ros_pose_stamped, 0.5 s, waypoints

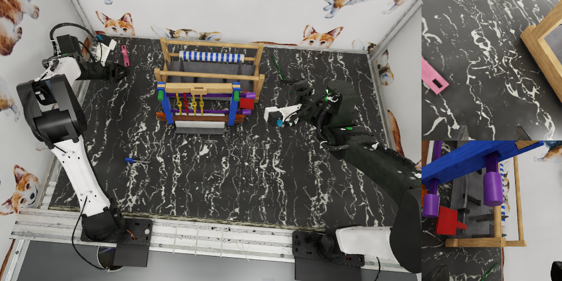R 392 -127 182, 63 69 -37, 48 4 88, 84. L 543 396 57, 56 -54 -63, -44 -84 33, 40. Camera -33 35 801, 40 3 -92, 8 -100 1
right_pose: {position: {x: 0.3922, y: -0.1273, z: 0.1820}, orientation: {x: 0.423, y: 0.711, z: 0.550, w: 0.115}}
right_gripper: {position: 0.0841}
left_pose: {position: {x: 0.5427, y: 0.3964, z: 0.0574}, orientation: {x: 0.889, y: -0.150, z: 0.357, w: 0.243}}
left_gripper: {position: 0.0399}

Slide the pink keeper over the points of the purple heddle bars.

right_pose: {position: {x: 0.4018, y: -0.1207, z: 0.1744}, orientation: {x: 0.247, y: 0.713, z: 0.649, w: 0.096}}
right_gripper: {position: 0.0851}
left_pose: {position: {x: 0.5924, y: 0.4464, z: 0.0463}, orientation: {x: 0.865, y: -0.170, z: 0.453, w: 0.137}}
left_gripper: {position: 0.0410}
